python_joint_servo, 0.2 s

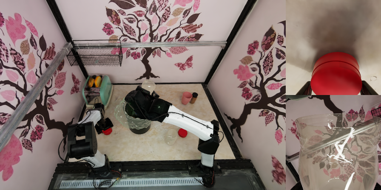R joints 66 111 123 -50 69 -119, 324 43 390, 97 -12 -23, 21 89 42, 74. L joints 8 92 52 -49 3 -22, 258 337 31, 3 -3 -100, 51 -86 4, 67. Camera -131 73 881, 65 -1 -76, -2 -100 0
right.servo_j([1.154, 1.934, 2.144, -0.866, 1.210, -2.078])
right.gripper.move(0.074)
left.servo_j([0.135, 1.600, 0.912, -0.862, 0.046, -0.391])
left.gripper.move(0.067)

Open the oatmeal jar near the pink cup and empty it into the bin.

right.servo_j([1.161, 1.952, 2.165, -0.892, 1.236, -2.084])
right.gripper.move(0.033)
left.servo_j([0.125, 1.631, 0.875, -0.833, 0.014, -0.391])
left.gripper.move(0.026)
